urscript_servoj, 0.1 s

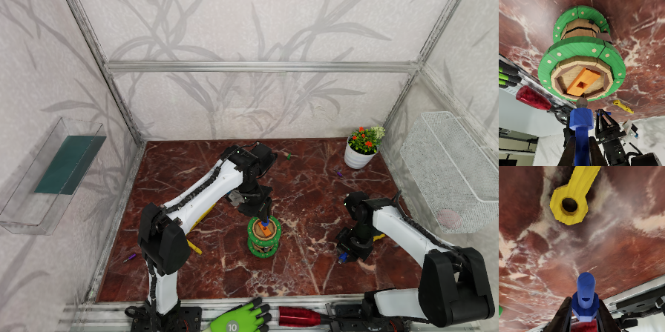R joints 7 79 46 -66 -12 53, 162 -247 56, -18 18 -97, -71 -70 0, 22. L joints -40 109 106 -83 25 -100, 238 10 192, -21 -37 -90, 86 -51 1, 12. Camera -124 66 885, 63 -1 -78, -1 -100 1
servoj([0.1241, 1.3773, 0.8045, -1.1595, -0.2033, 0.9247]) # right
rq_move(196) # right
servoj([-0.7009, 1.9020, 1.8563, -1.4432, 0.4289, -1.7513]) # left
rq_move(223) # left

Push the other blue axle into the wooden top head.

servoj([0.1684, 1.4356, 0.9004, -1.1355, -0.2602, 1.2232]) # right
rq_move(255) # right
rq_move(255) # left
